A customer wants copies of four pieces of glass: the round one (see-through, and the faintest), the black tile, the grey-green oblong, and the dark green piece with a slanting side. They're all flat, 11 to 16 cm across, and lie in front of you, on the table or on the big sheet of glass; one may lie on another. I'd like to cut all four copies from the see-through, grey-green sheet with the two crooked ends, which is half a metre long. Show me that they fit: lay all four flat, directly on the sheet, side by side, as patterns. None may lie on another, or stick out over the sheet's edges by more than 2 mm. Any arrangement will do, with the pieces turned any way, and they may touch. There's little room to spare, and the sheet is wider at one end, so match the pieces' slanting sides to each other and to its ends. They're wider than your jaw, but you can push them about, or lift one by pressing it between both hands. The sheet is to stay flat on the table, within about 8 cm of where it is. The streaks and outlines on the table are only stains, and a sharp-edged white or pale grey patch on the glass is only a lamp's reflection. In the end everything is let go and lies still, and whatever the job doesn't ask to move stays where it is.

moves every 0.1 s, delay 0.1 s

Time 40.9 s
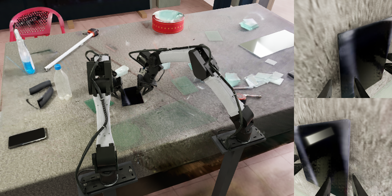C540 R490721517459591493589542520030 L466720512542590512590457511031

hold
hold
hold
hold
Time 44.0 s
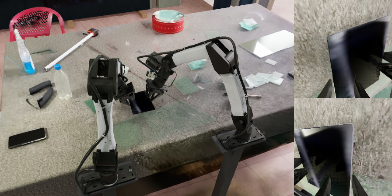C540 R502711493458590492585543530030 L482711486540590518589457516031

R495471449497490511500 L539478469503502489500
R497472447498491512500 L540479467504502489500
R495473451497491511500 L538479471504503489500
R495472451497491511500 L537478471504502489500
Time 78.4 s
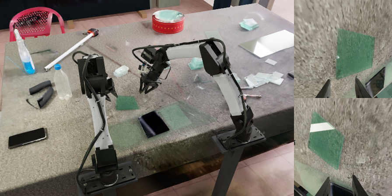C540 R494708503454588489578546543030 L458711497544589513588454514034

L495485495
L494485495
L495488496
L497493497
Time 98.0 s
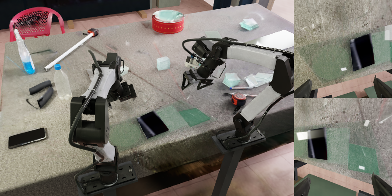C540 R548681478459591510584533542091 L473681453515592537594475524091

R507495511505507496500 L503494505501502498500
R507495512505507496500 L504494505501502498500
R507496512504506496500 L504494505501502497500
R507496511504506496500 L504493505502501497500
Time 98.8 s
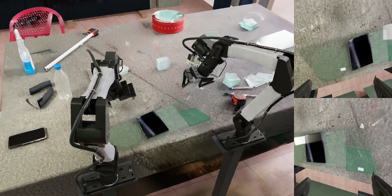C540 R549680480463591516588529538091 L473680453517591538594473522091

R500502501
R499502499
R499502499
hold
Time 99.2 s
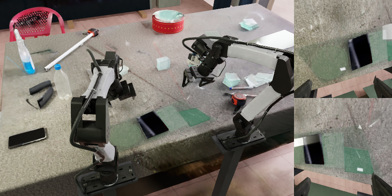C540 R549680481464592518589527537091 L473680453518591537594473522091

hold
hold
hold
hold
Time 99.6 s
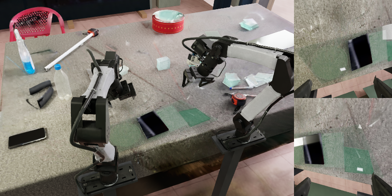C540 R549680481465592517589527537091 L473680454518591538594473522091

hold
hold
hold
hold
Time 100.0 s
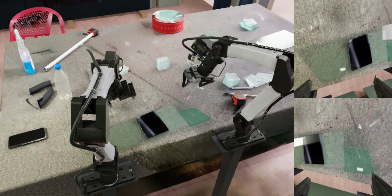C540 R549680481465592517589527537091 L473680454518591538594473522091

hold
hold
hold
hold
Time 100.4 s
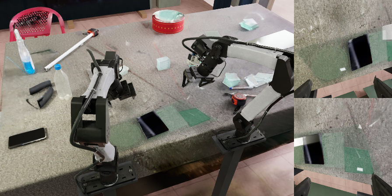C540 R549680481465592517589527537091 L473680454518591538594473522091

done
